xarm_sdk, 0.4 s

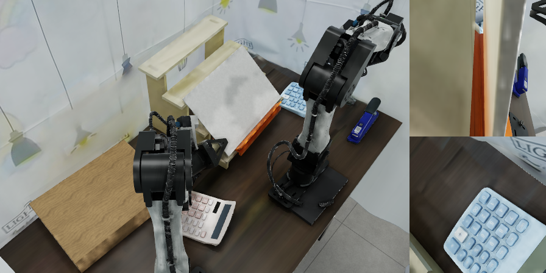R 118 -501 163, 63 -17 -75, -63 -68 -37, 26. L 191 -130 96, -5 -99 -13, -63 -7 78, 3. Camera -199 353 881, 43 -46 -77, -73 -68 0
right.set_servo_cartesian([117.9, -501.1, 162.9, -153.6, -32.8, -57.7])
right.set_gripper_position(238)
left.set_servo_cartesian([191.0, -129.6, 96.4, 99.3, -38.2, -8.7])
left.set_gripper_position(27)

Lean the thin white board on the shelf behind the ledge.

right.set_servo_cartesian([117.9, -501.1, 162.9, -153.7, -32.8, -57.7])
right.set_gripper_position(250)
left.set_servo_cartesian([190.2, -127.3, 93.2, 99.3, -37.6, -8.9])
left.set_gripper_position(0)
